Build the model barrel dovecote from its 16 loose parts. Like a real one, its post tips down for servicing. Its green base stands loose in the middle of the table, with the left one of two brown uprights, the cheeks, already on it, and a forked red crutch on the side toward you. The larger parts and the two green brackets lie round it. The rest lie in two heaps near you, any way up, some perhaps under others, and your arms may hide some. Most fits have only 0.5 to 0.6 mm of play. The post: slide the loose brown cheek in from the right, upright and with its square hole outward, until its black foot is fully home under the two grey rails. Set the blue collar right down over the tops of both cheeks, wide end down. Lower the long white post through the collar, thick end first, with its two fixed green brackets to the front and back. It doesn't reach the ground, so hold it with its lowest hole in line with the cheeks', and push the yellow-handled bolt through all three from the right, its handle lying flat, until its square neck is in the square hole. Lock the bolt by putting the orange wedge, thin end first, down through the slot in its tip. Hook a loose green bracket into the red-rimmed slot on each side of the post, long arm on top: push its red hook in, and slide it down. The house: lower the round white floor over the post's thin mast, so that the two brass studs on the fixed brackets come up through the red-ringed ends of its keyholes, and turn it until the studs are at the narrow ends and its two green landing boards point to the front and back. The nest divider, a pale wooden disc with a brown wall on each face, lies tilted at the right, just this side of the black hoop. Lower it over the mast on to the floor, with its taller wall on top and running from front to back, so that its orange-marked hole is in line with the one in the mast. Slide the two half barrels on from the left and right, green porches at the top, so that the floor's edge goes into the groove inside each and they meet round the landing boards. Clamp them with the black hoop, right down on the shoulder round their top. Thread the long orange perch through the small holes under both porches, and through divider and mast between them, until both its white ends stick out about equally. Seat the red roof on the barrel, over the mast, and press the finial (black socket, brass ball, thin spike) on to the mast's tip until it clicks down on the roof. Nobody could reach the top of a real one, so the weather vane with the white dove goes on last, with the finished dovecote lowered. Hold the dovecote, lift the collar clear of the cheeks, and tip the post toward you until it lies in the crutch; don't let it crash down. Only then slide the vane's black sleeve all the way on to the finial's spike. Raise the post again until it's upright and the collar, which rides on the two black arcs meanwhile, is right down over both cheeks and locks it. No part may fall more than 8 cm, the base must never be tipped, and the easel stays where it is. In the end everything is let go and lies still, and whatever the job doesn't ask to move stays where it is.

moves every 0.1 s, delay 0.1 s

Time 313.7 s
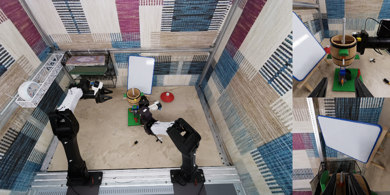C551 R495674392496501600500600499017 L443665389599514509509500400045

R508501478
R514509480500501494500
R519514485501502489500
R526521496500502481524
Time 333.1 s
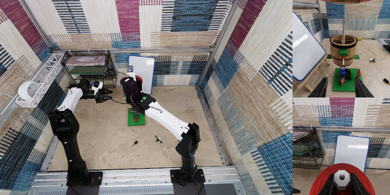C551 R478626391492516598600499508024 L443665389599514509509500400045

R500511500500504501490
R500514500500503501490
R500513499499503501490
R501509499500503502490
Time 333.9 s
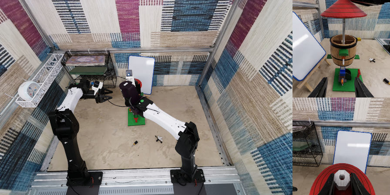C551 R477634392493517598600498507024 L443665389599514509509500400045

R504496497501503502490
R504496497501503502490
R504497496500503501490
R504497496
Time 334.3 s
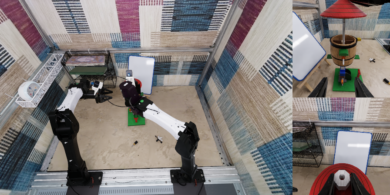C551 R477634392493516598600499507024 L443665389599514509509500400045

R504498497
R503498498
R503498498
R502498498
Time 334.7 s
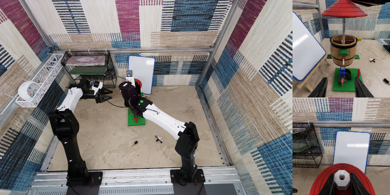C551 R477634391495516599600500505024 L443665389599514509509500400045

R502498499
R501497499
R501496499
R501496499
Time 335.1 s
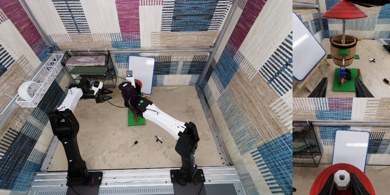C551 R478634391496517599600499504024 L443665389599514509509500400045

R500496500
R500498500
R499498500
hold
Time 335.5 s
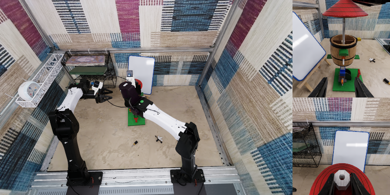C551 R478633391496516599600500504024 L443665389599514509509500400045

hold
hold
hold
hold
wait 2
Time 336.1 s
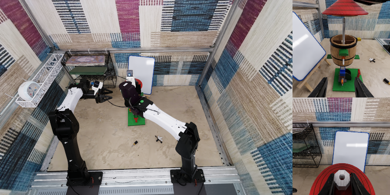C551 R478633391496516599600500504024 L443665389599514509509500400045

hold
R499504501
R498506502
R498509501
R498512501
R498514502
R498516501
R499516501
R499514501
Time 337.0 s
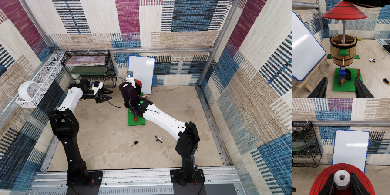C551 R478635391496516599600500504024 L443665389599514509509500400045

R499510501
R500505500
R500504500
R500505500
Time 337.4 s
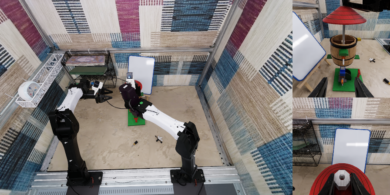C551 R477637391496516599600500504024 L443665389599514509509500400045

R500506500
R500505500
R500502500
hold
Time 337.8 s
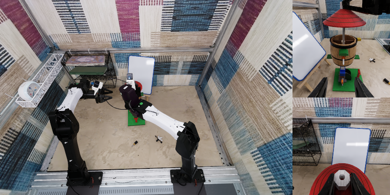C551 R477639391496517599600500504024 L443665389599514509509500400045

hold
hold
hold
hold
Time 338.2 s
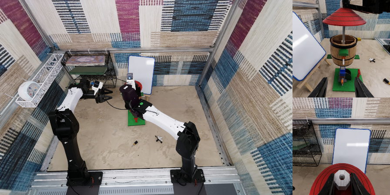C551 R478638391496516599600501504024 L443665389599514509509500400045

R500502501
R500510501
R501518502
R501524502
R501522503500499500490
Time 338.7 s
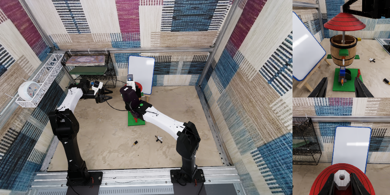C551 R478642391495517598600499505024 L443665389599514509509500400045

R501512504
R502506504
R501503503
R502505503
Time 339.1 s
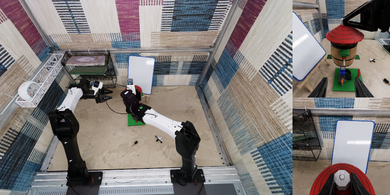C551 R477648391494518598600499506024 L443665389599514509509500400045

R502507503500500500490
R502508503
R501510503
R501512503
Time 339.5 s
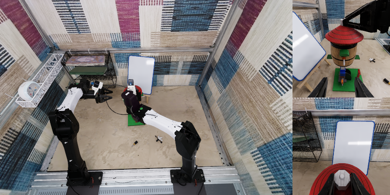C551 R477648391494516599600501506024 L443665389599514509509500400045

R501514503
R501516503498500497490
R501516502498500497490
R501515502497500496490
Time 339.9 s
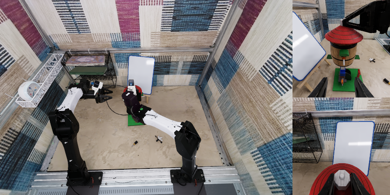C551 R477649391494515599600502506024 L443665389599514509509500400045

R501512502498500497490
R501510503498500497490
R501510502498500497490
R501510502498500497490
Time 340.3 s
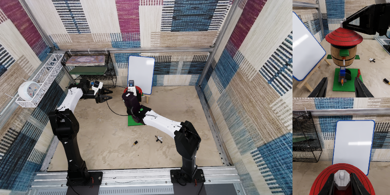C551 R477650391493515599600502506024 L443665389599514509509500400045

R501510502498500497490
R500509502498500497490
R500506502
R499503501
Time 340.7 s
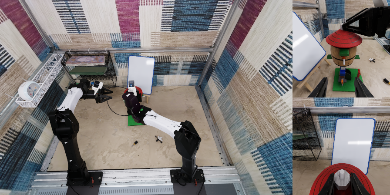C551 R478652391494516598600500507024 L443665389599514509509500400045

R499502501
R499502501
R499502501
R499502501
R499502501
R499502501
R499501501
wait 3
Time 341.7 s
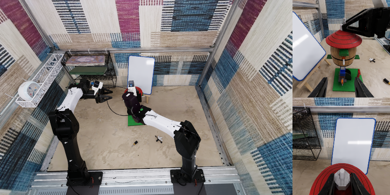C551 R477652391493517598600500507024 L443665389599514509509500400045

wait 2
R500501500500501500522
R500501500500501500522
R501501500500501500519
hold
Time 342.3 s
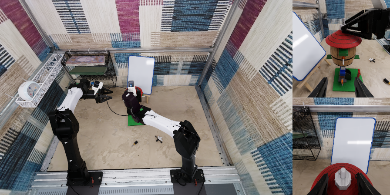C551 R477653392494517598600499506044 L443665389599514509509500400045

R501498500
R501498499
R501497498
R501498496
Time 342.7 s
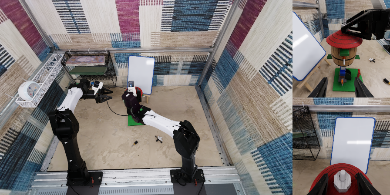C551 R478653392495517598600499505044 L443665389599514509509500400045

R501497493
R502496491
R502496487
R502496483
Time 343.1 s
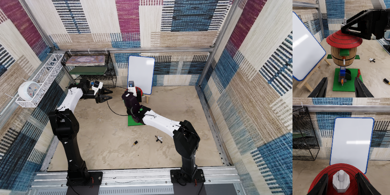C551 R478653392496517599600499504044 L443665389599514509509500400045

R503494475500498500500
R504490471
R504490466498493496500
R503492463496488492500
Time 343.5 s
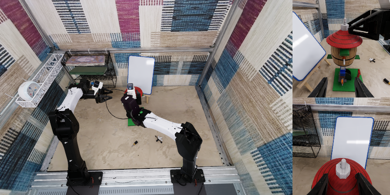C551 R477652386494517598600498506044 L443665389599514509509500400045

R503498463494483486487
R500502464493480483487
R497509466492478481493
R495516466491476479500
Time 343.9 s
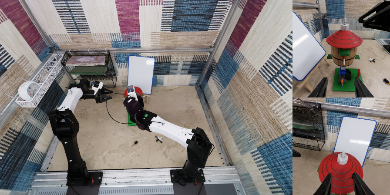C551 R479649376484522596598488519032 L443665389599514509509500400045

R495522467491476479500
R496526468491475479500
R496528469491475479500
R496529469491475479500
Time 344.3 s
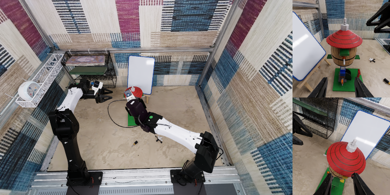C551 R478653369470534589588473539032 L443665389599514509509500400045

R497531470491475480500
R499532471491475480500
R500534471491475480500
R500533471492475480500
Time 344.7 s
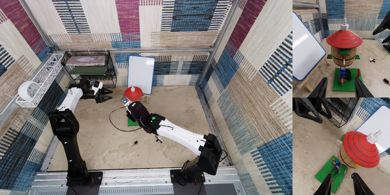C551 R476661362459547578570462560032 L443665389599514509509500400045

R502534472492476481500
R502535472491476481500
R503535472491476481500
R503536472491476480500
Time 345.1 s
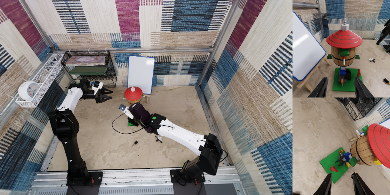C551 R476669356454561565548455575032 L443665389599514509509500400045

R502538472491475480500
R501540472490475480500
R501539473490476480500
R501536473490476481500
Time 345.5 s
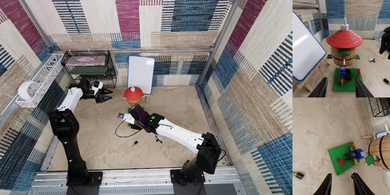C551 R477679350456574551522454586032 L443665389599514509509500400045

R501532474490476482500
R502531473490476482500
R503532473490476482500
R504533472490476481500
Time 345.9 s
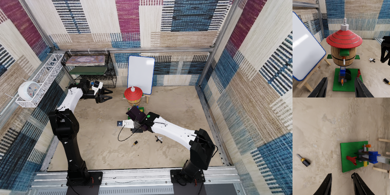C551 R477689345462585537496459591032 L443665389599514509509500400045

R503533471490476481500
R502532469489476481500
R503532468489476481500
R505532468489476481500
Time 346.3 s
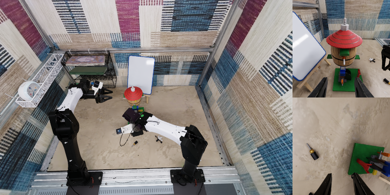C551 R477699340472593524471468590032 L443665389599514509509500400045

R507530469489478482500
R507526471489480483500
R508521474490483486500
R507514479492487490500
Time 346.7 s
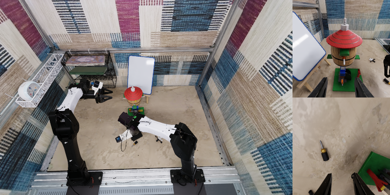C551 R476707335484598514450480584032 L443665389599514509509500400045

R508512480492489491500
R507511481492490491500
R506512481492491491500
R507513480492492491500
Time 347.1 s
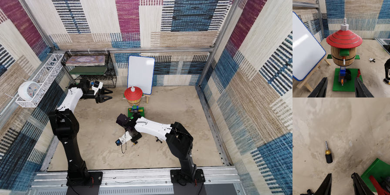C551 R476710333490599510441486580032 L443665389599514509509500400045

R508512480493492492500
R508511481493492492500
R508509483493493492500
R508508485494495493500
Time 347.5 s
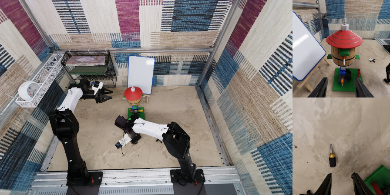C551 R476713331494600507436491576032 L443665389599514509509500400045

R508505486494496494500
R509504487495497495500
R508503487495498495500
R508504487495498496500
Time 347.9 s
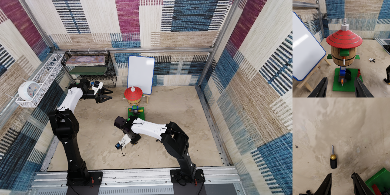C551 R476714330496600506434493575032 L443665389599514509509500400045

R507503489495498496500
R505503492496499498500
R504502494497499498500
R502501497
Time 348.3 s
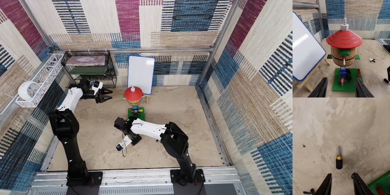C551 R478714328499600503433497574032 L443665389599514509509500400045

R501501498
hold
hold
hold
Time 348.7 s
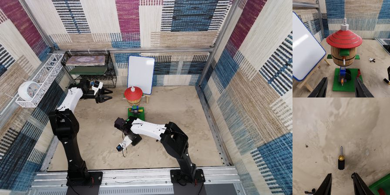C551 R478714327500600501432499574032 L443665389599514509509500400045

R499505500502501498500
R499509500504502495500
R499512501506503492500
R500512504507504491500
R501513508507504494500
R504514510506504496500
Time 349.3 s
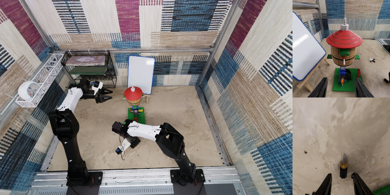C551 R477719325507600503432502573032 L443665389599514509509500400045

R504514510505504498500
R504516508504504499500
R504515508503503499500
R503513508503503500500
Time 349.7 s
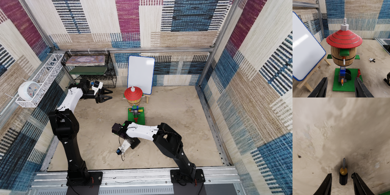C551 R478723326509599505432503574032 L443665389599514509509500400045

R502509508503503500500
R503506507503503500500
R503504507503503500500
R503503507503503500500
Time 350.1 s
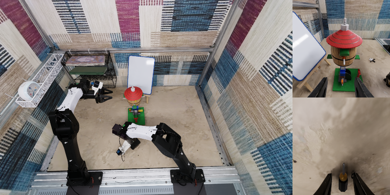C551 R478725326509599505432502574032 L443665389599514509509500400045

R504503507503503500468
R504502507502503499468
R503501505502502499488
R503501504502502499487
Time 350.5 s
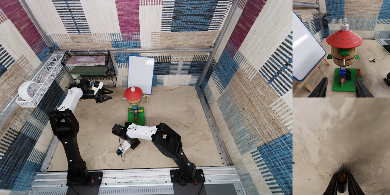C551 R478726326509599506433502574014 L443665389599514509509500400045

R502501503501501500487
R501495501
R501488501
R501482500
R501476500
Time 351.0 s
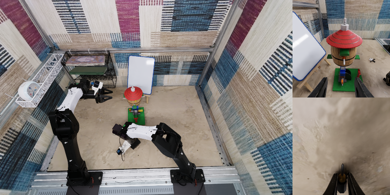C551 R478726327510599507434501575014 L443665389599514509509500400045

R499476500
R496478500
R496481499
R496482499
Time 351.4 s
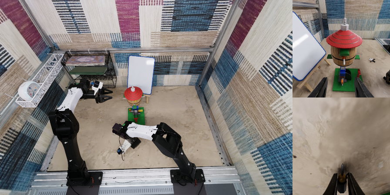C551 R479724327512599506434503575014 L443665389599514509509500400045

R496482500501500503490
R495482500501500503490
R495484500501500503490
R497489500
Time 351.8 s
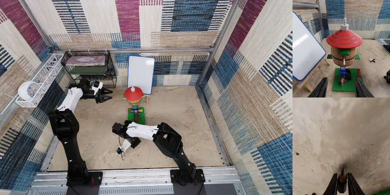C551 R479722327511599507434502575014 L443665389599514509509500400045

R499496499
hold
hold
hold
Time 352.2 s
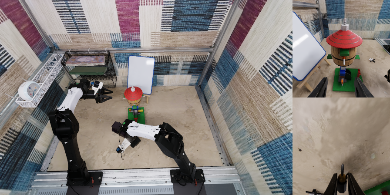C551 R478719327510599507434501576014 L443665389599514509509500400045

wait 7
R499486507500504507490
R497471514500508515490
R495456518500511522490
R494448520500513526490
R493449517500512526490
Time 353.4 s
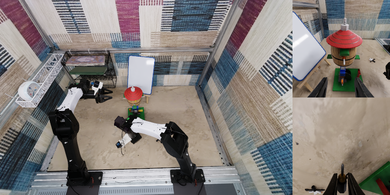C551 R478710333497600509442491581014 L443665389599514509509500400045

R493455514498511525490
R493457515498511525490
R492455515498511525490
R491452517499512526490
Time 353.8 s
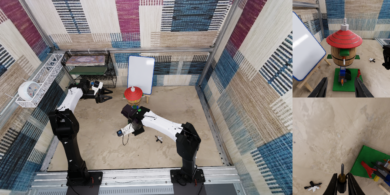C551 R479695339476596512457479588014 L443665389599514509509500400045

R489449518500512527490
R487445520501512528490
R485441522502512530490
R485438523502512530490
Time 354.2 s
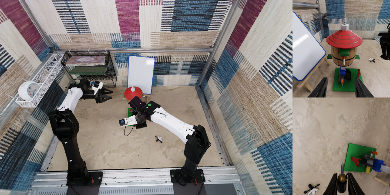C551 R479682345458589516475472593014 L443665389599514509509500400045

R485437523503512531490
R486435523503511531490
R486434523504511531490
R487432524504512531490
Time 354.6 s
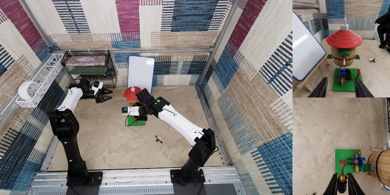C551 R479668353441577525497467594014 L443665389599514509509500400045

R487430524505512531490
R488429525505512532490
R489427525506512532490
R490426526507512532490
